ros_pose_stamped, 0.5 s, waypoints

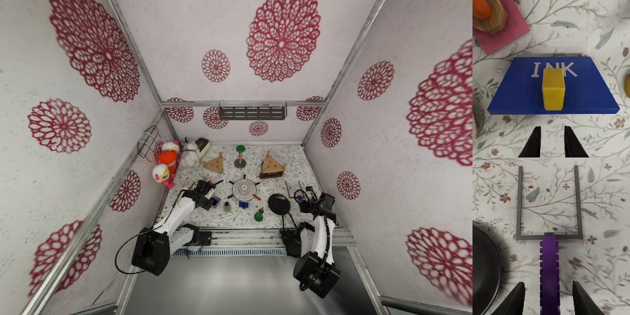R 177 -366 71, 58 -2 -81, -3 -100 0, 45. L 190 239 54, 24 -13 -96, -48 -88 0, 23. Camera -129 58 897, 64 0 -77, -1 -100 -1
right_pose: {position: {x: 0.1766, y: -0.3658, z: 0.0707}, orientation: {x: 0.952, y: -0.015, z: 0.306, w: 0.007}}
right_gripper: {position: 0.0453}
left_pose: {position: {x: 0.1897, y: 0.2387, z: 0.0541}, orientation: {x: 0.960, y: -0.243, z: 0.132, w: 0.033}}
left_gripper: {position: 0.0232}

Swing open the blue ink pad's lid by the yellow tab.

right_pose: {position: {x: 0.1766, y: -0.3658, z: 0.0707}, orientation: {x: 0.952, y: -0.015, z: 0.305, w: 0.007}}
right_gripper: {position: 0.0465}
left_pose: {position: {x: 0.2333, y: 0.2163, z: 0.0713}, orientation: {x: 0.953, y: -0.250, z: 0.166, w: 0.042}}
left_gripper: {position: 0.0237}
